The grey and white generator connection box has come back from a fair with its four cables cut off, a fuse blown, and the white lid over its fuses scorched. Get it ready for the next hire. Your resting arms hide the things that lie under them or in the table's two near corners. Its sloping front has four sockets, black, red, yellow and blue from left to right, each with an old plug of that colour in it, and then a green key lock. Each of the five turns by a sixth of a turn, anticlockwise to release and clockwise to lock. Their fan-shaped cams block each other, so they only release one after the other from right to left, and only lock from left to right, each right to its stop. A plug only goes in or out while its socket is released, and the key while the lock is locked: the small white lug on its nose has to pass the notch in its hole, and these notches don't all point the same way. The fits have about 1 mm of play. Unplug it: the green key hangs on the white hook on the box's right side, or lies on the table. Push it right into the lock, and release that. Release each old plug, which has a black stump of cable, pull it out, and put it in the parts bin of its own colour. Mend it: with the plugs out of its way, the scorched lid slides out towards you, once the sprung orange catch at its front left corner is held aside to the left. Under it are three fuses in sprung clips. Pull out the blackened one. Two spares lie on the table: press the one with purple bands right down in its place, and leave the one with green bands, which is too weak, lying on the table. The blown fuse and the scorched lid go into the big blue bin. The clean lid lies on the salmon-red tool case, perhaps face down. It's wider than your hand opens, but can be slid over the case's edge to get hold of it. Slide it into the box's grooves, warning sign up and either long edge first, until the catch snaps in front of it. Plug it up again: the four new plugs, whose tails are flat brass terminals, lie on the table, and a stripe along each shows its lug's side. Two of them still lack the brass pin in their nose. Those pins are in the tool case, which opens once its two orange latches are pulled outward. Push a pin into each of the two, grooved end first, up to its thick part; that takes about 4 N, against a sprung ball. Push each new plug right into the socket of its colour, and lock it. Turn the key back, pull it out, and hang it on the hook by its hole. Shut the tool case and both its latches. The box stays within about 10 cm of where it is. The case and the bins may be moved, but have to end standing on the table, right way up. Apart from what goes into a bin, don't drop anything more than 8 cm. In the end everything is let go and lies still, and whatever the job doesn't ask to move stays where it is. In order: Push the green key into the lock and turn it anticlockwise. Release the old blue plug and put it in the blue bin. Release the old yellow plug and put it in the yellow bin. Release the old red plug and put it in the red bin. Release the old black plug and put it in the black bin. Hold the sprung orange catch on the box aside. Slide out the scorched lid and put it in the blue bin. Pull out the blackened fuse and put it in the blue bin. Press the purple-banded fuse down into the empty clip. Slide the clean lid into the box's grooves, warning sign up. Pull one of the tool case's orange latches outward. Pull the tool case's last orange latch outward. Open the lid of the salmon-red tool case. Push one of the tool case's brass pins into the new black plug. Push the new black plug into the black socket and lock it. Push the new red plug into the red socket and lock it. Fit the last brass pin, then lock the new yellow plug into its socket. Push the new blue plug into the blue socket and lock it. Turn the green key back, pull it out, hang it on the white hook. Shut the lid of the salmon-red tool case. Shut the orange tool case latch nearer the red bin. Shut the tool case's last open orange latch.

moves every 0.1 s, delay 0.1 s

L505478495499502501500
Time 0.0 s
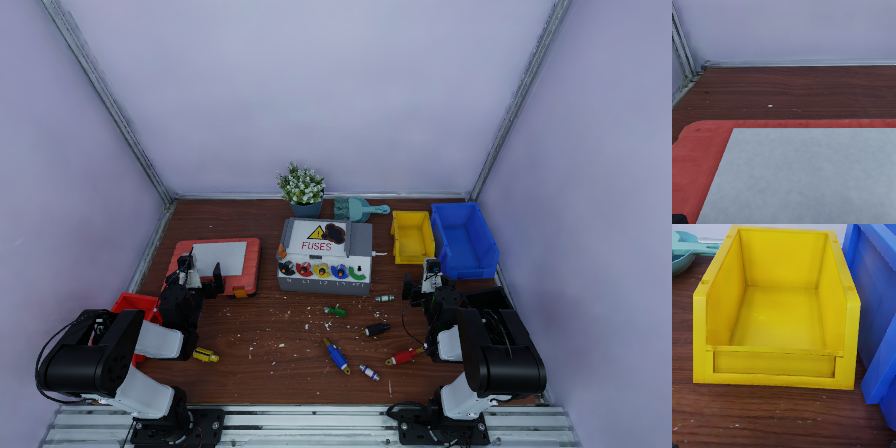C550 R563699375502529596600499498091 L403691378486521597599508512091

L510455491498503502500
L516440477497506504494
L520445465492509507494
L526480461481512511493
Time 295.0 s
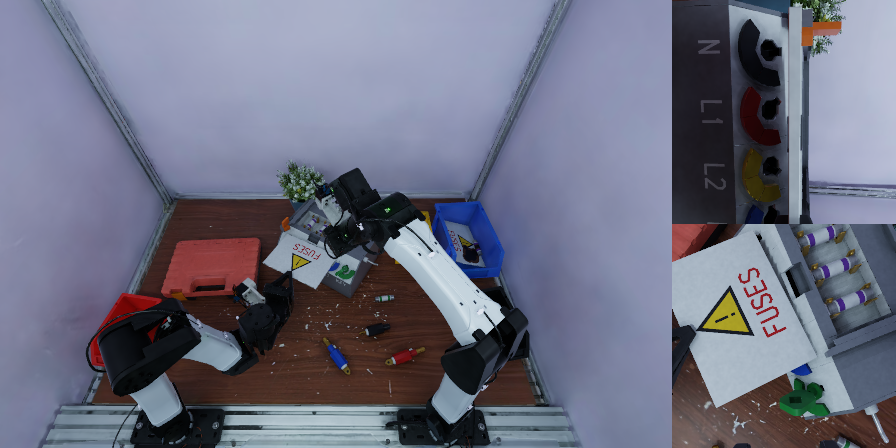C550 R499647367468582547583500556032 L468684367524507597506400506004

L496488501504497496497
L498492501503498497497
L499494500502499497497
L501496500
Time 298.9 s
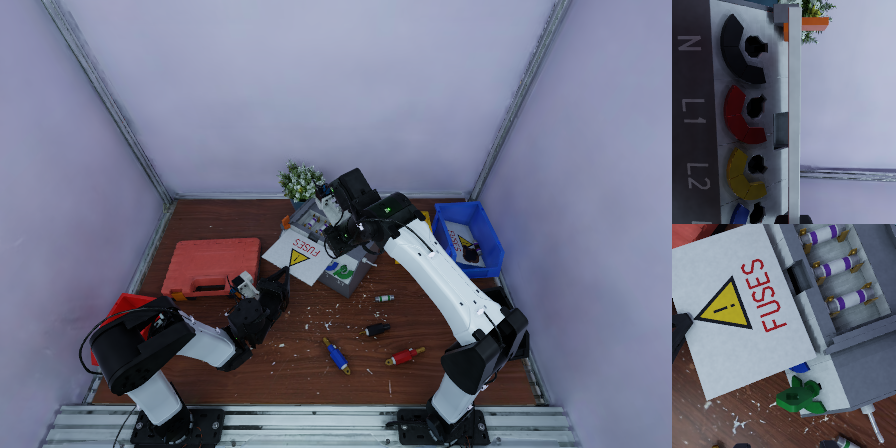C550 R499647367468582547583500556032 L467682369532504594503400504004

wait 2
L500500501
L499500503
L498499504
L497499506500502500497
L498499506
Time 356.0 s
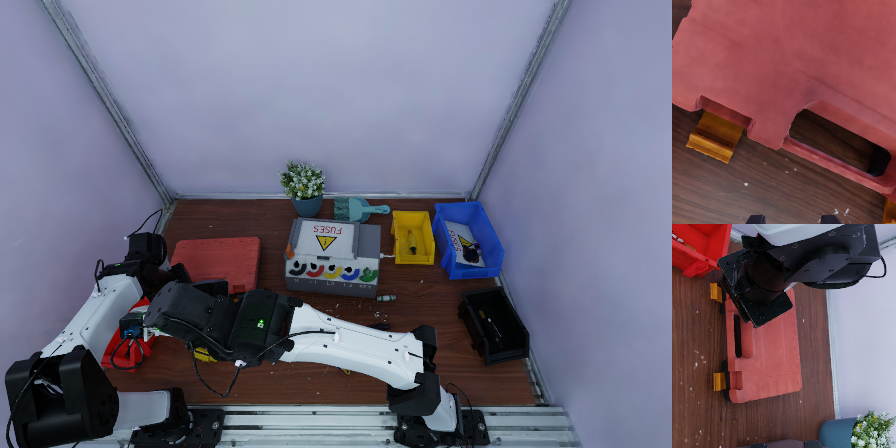C550 R433630320439552559505428569017 L397691360497592538587484546027

R483503494508497500500 L502506497495510504500
R490501502504500501500 L501507496495506503500
R494502504503501500500 L501507497496504502500
R495503504 L501507498496503502500
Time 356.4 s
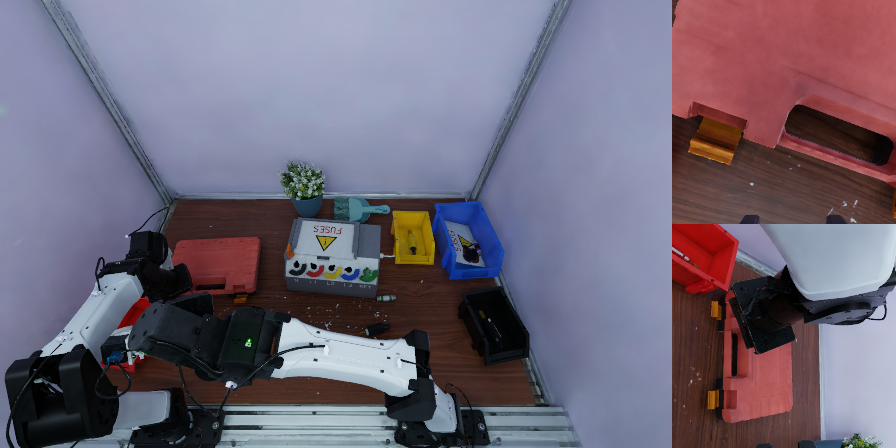C550 R428630316435548559501423564014 L397691359497593537591487539030

R495504504 L501507498496502501500
R495503503 L500506498497501501500
R497501502 L500503498
R499499501
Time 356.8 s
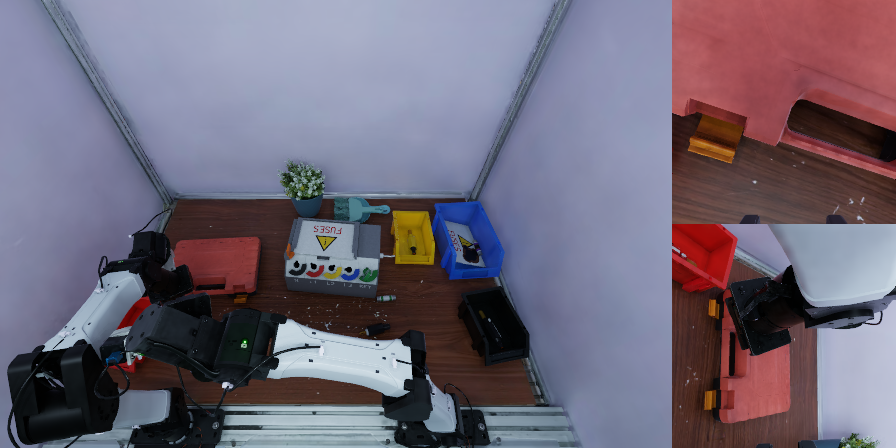C550 R427632317436548560501422563014 L397692359497594535592489538030

R500496501
R501495501
R501496500
R501497500
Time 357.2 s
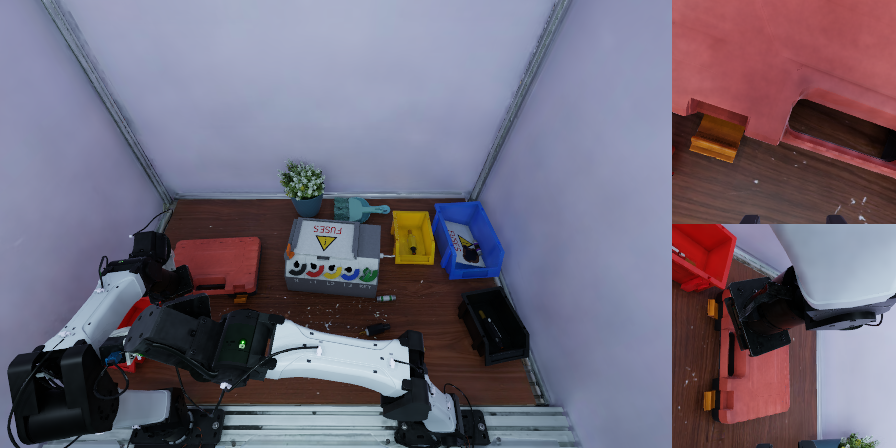C550 R427632317436548561501422562014 L397692359496594534592490537030

R501498500
hold
hold
R508509509502500500500 L502499500499506501500
R514520517504499500500 L504497500499512503500
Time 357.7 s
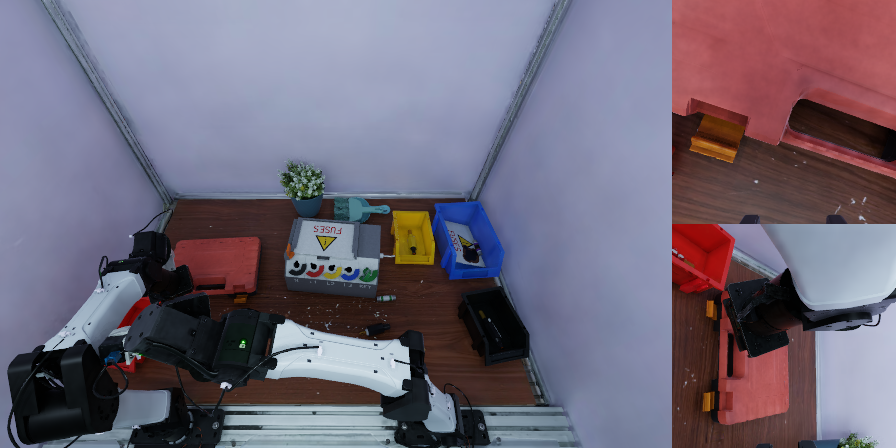C550 R427632317436547561501422562014 L397692359496594534592490537030

R519524520505499500500 L505496500499514504500
R519513521507497504495 L506495501499517505500
R515505518507496507495 L506493502499519505500
R513504514507495507500 L505493502500518505500
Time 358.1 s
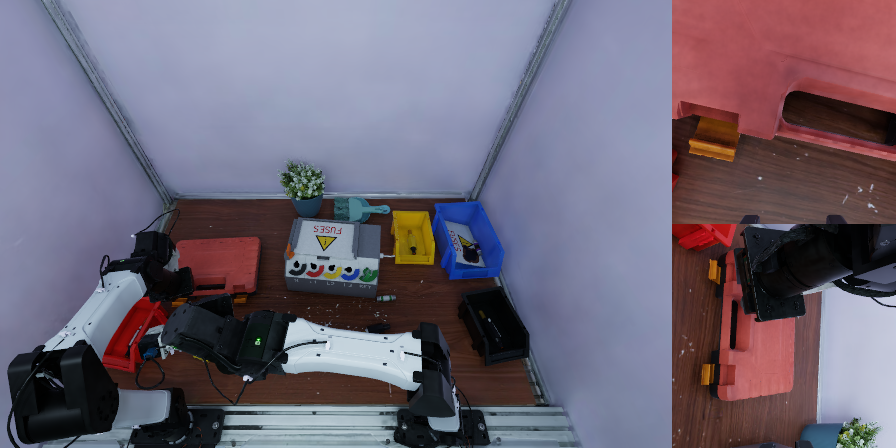C550 R434645324441549564496419559010 L399692358497594533597494525030

R512507516507495506500 L505493502500519505500
R512512517508494506500 L506494502499520505500
R512512515507494505500 L507493502499518504500
R511513516508494505500 L507493503499519505500
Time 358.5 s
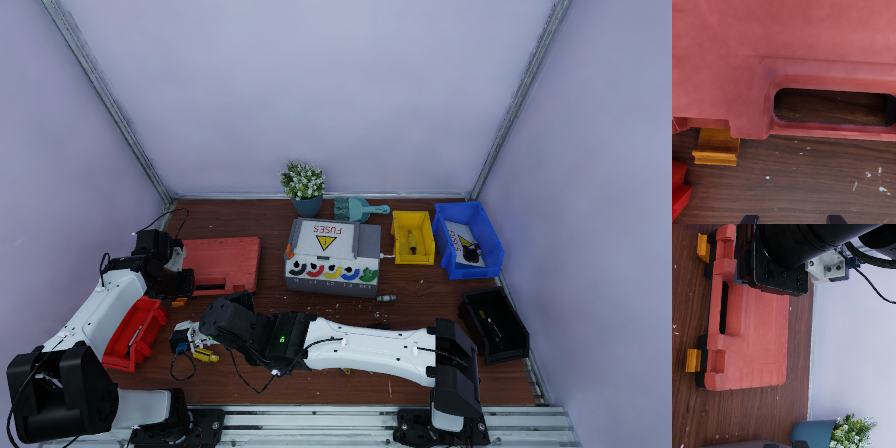C550 R440653331439545566495415553008 L400691358497595532600500508030

R509512516508493505500 L507494502499519505500
R509511514508494505500 L506496501499518504500
R507514516509494504500 L506496501498519505500
R504515517510493504500 L507495501498521505500
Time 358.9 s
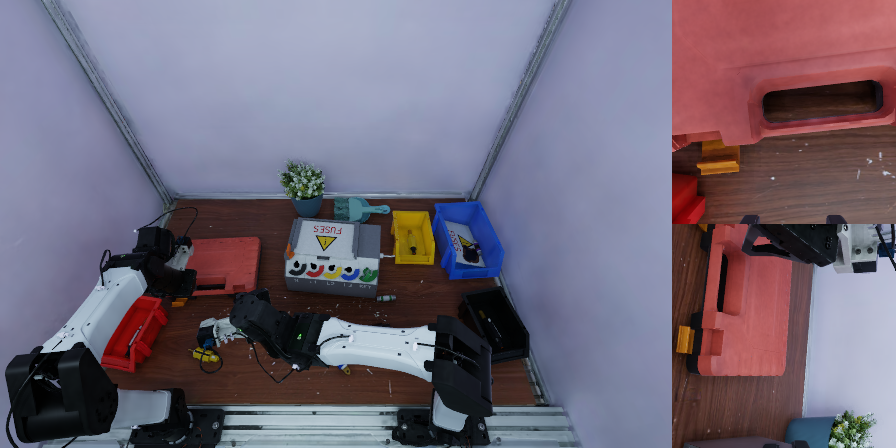C550 R445662338438541567493412547008 L401689358497595532599506491030

R502511513509493504500 L507495502498518504500
R499514515510493504500 L507495501498519505505
R495519516510493503500 L507496501498521505505
R494520512508493502500 L506497501498518504500
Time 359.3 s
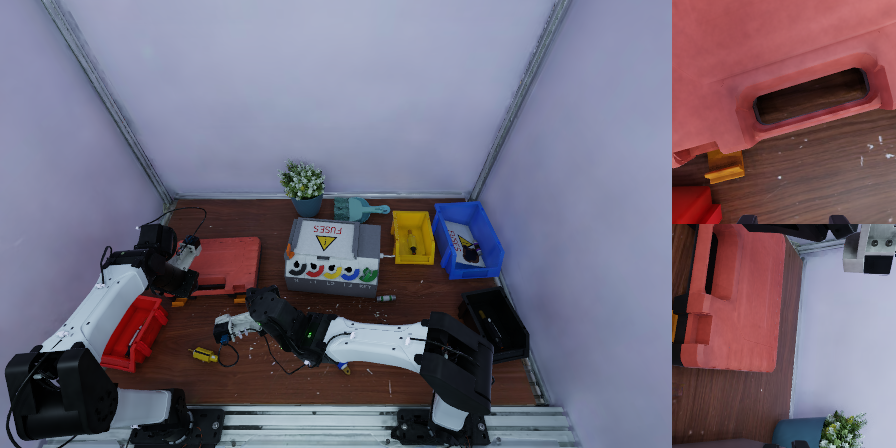C550 R447668345436534569493408539008 L403688358498595531596511473034

R493529514508493500491 L506497501498519504500
R491530515510493500491 L507496501498520505500
R492524512508494501500 L507496501498517504500
R492528514509494500500 L507496501498519504500
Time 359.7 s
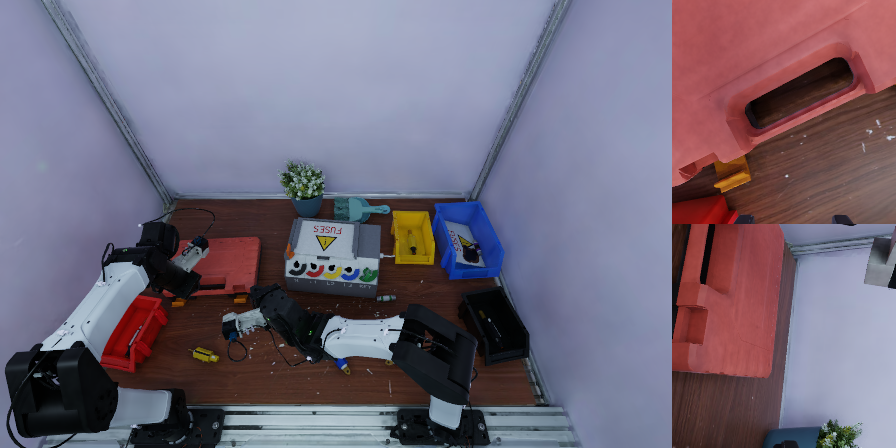C550 R446676351434529569491406532000 L405687358498595530589515456035

R491526514510493500500 L506496501498520505500
R492521511509494501500 L505497501498517504500
R494529512509494499500 L506496501498519505500
R494529511509494500500 L506496500498520505500
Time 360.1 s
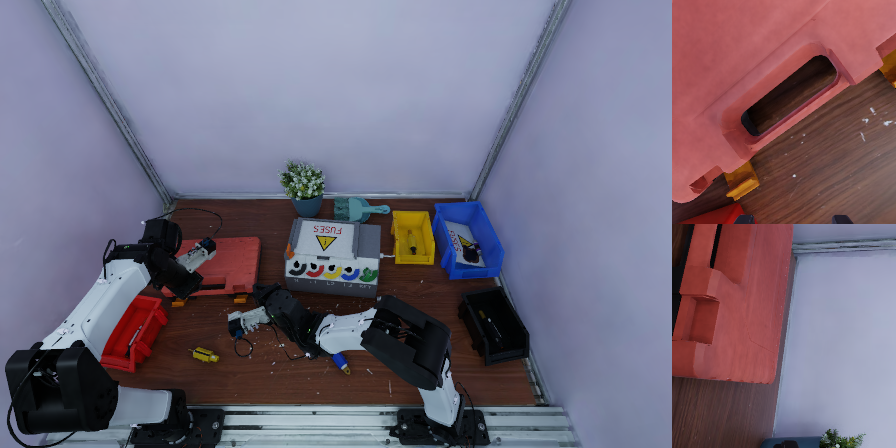C550 R445685357433525570489404524000 L406685358499596529579519442035

R494524508507494500500 L506497500498517504500
R496524504505495500500 L506497500498519505505
R496518499504495501500 L507496501498521506505
R496519497503495502500 L507495501498523506500
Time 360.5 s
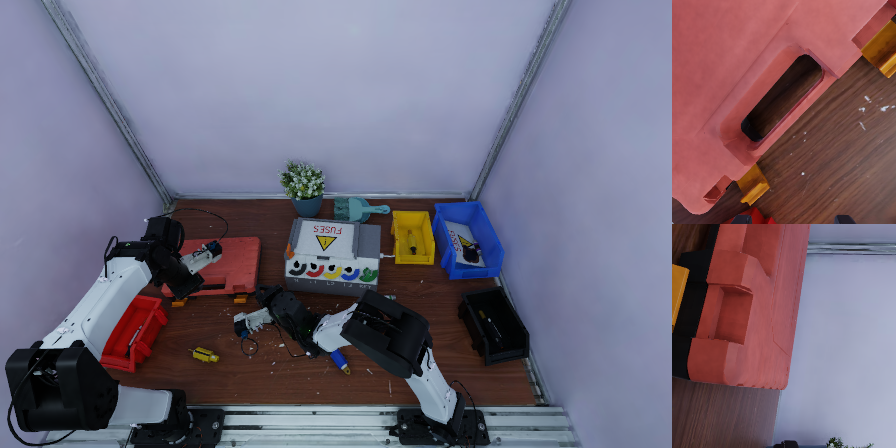C550 R444693361431522569487402518000 L408684358499596528566522428038

R498522496502496501500 L506495501498521506500
R499522496501497500500 L505497500497519505500
R500515495 L504499499497513503500
R501510495 L505498499497516504500
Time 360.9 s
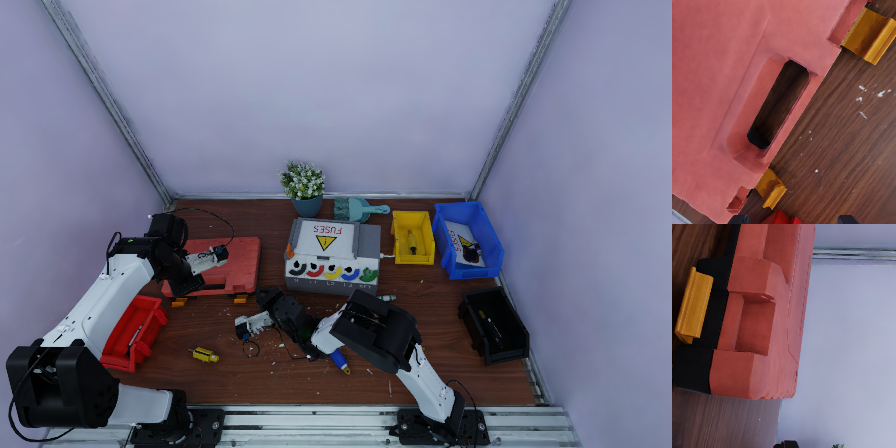C550 R443698362430519569488402515000 L409683358498596528550525417039

R501507494 L506497499497519505500
R501508494 L508495500497523506500
R501510494499497499500 L508495500497525507500
R502510494499497499500 L508496499497526507500
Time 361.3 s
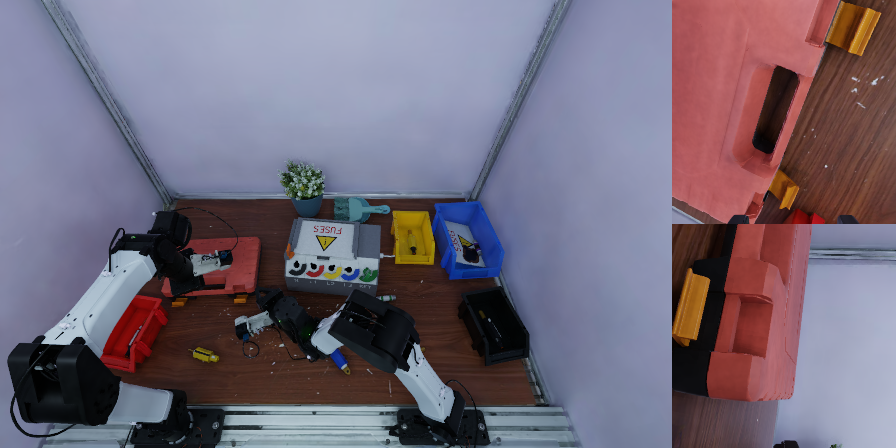C550 R443698362430518569489402514000 L411681358497596527532526409039

R501510495499498498500 L508496498496527508500
R501508496 L505498498497520505500
R500504498 L503499499497512503500
R500502498 L501501498498506501500
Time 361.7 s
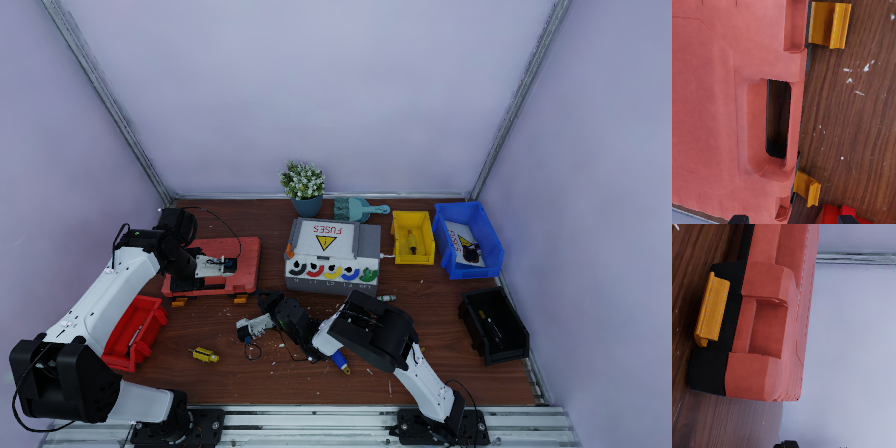C550 R443700361429519568488402515000 L413680358496597526509526404039

R500502499 L501501499498503500500
hold
hold
hold
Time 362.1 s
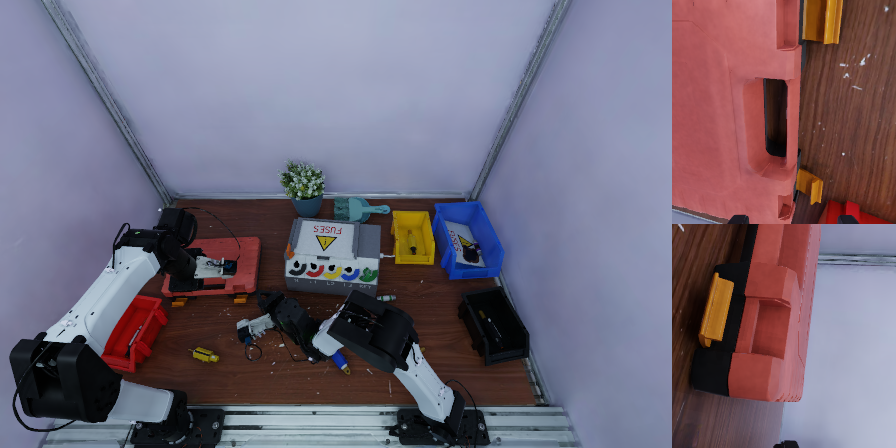C550 R443700361429519568488402515000 L413680358496597525505525403040

hold
hold
hold
hold
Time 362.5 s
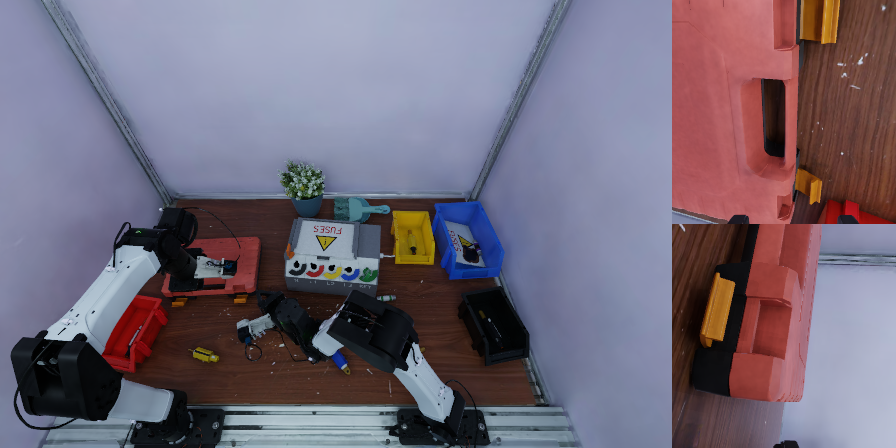C550 R443700361429519568488402515000 L413680358496597524505524403040

L500502500
L498505501
L497508501
L497510501
L495513501
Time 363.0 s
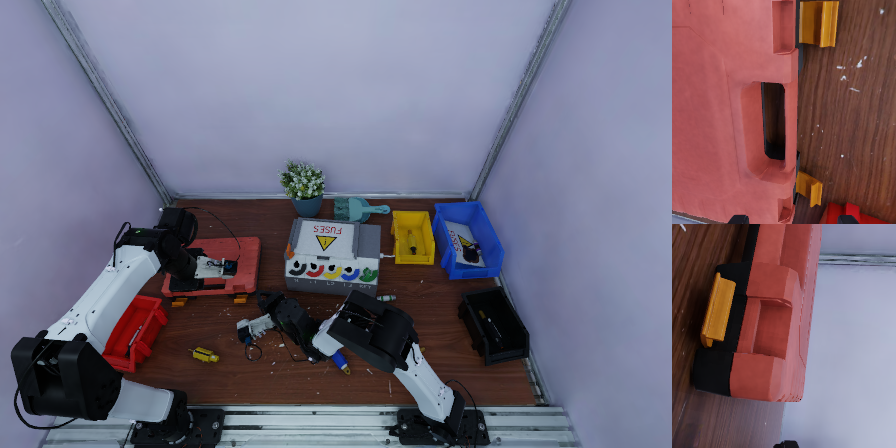C550 R443700361429519568488402515000 L413680358497597524504524403040

L494515500
L494515500
L495514501
L495514501
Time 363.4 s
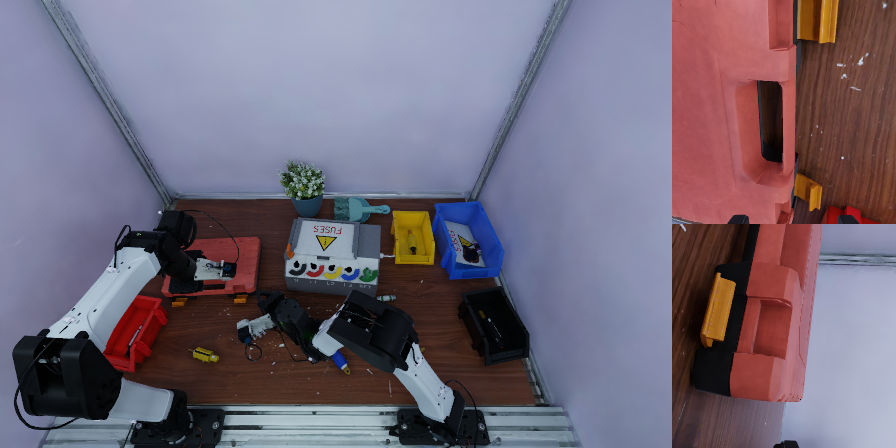C550 R443700361429519568488402515000 L412683358497597524504524403040

L494514501
L494515501
L495513501
L495513501
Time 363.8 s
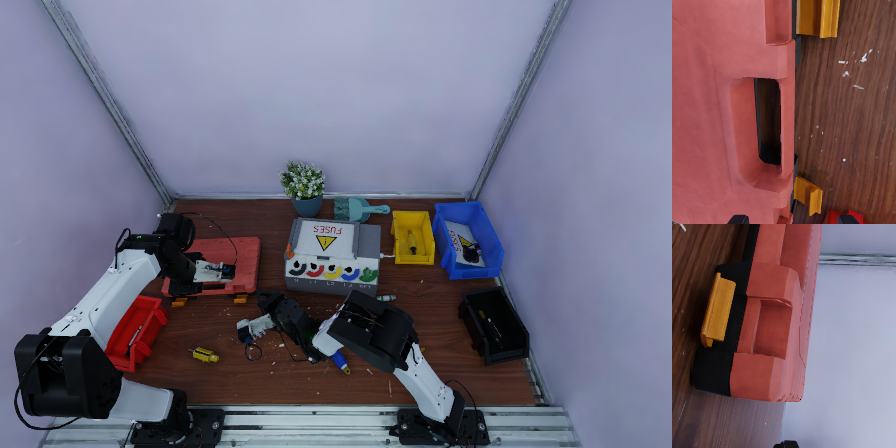C550 R443700361429519568488402515000 L411685358497597524504524403040

L495513501
L494514500
L495515500
L495515500
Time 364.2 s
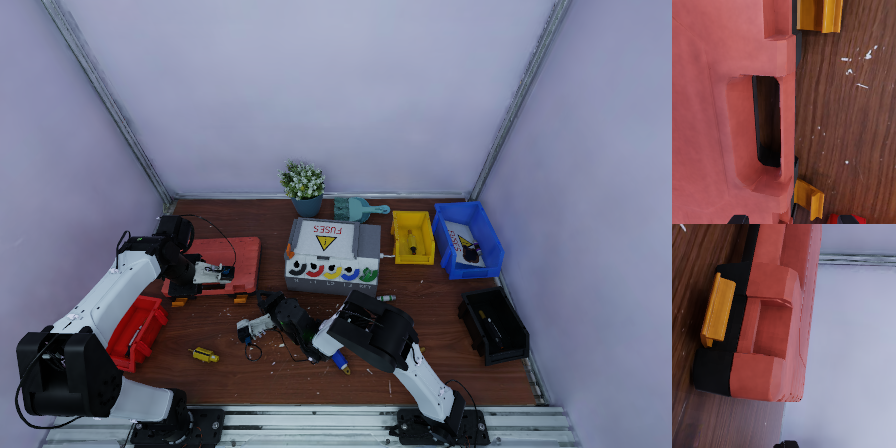C550 R443700361429519568488402515000 L409688358497597524504524403040

L495515500
L494515501
L494515501
L495515500
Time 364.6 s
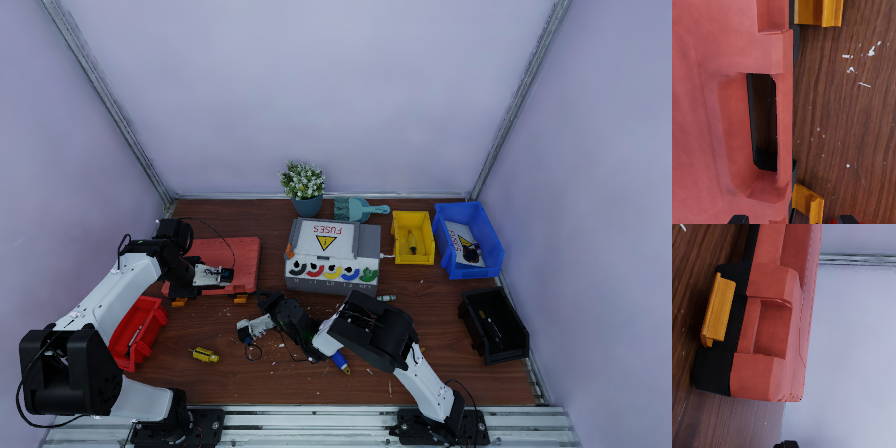C550 R443700361429519568488402515000 L408691359497597524504524403040

L495515500
L495514500
L495512500
L496513500
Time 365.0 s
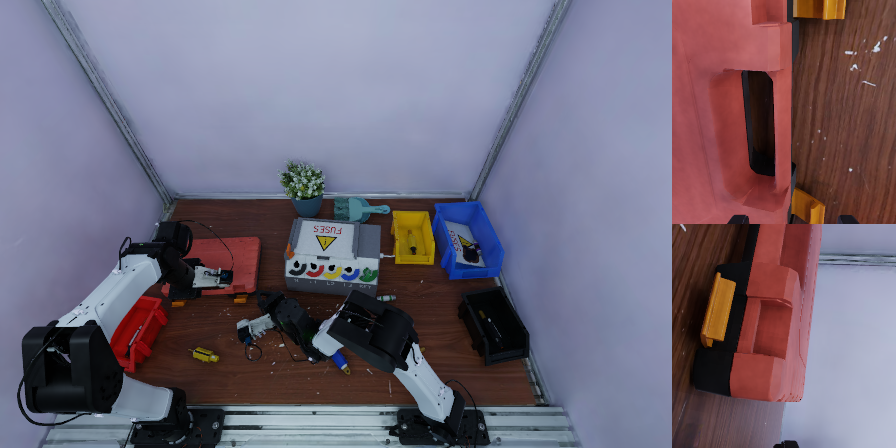C550 R443700361429519568488402515000 L407693359497597524504524403040

L496513499
L495515499
L495515499
L495515500
